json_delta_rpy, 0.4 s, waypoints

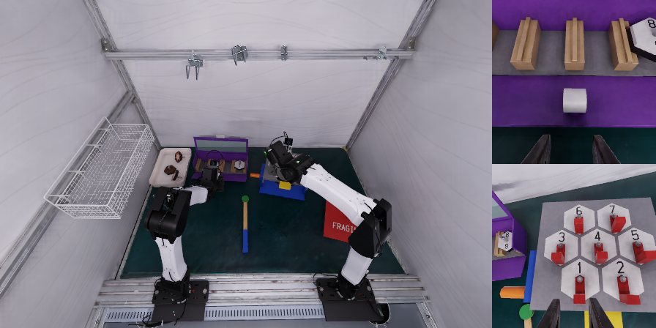R 406 -89 254, 71 -10 -69, -23 -97 -10, 25. L 484 209 57, 75 -7 -65, -8 -100 1, 33. Camera -133 64 887, 66 -1 -75, -2 -100 0

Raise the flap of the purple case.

{"right": {"position": {"x": 0.0, "y": 0.0, "z": 0.1}, "rotation": {"roll": 0.1, "pitch": -0.1, "yaw": 0.0}}, "left": {"position": {"x": -6.6, "y": -1.6, "z": -11.4}, "rotation": {"roll": 0.0, "pitch": 1.5, "yaw": 0.0}}}
